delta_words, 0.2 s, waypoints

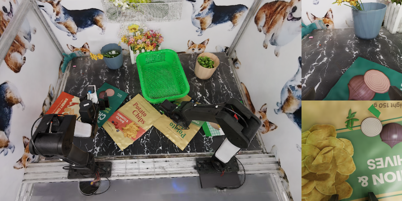R 180 851 386, 30 88 38, 78 0 -63, 36. L -293 768 491, -8 27 96, 100 6 7, 93. Camera 868, 0 86 51, 100 0 0

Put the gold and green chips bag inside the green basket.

R right 3 down 9 near 4 tipnear 1 close 17
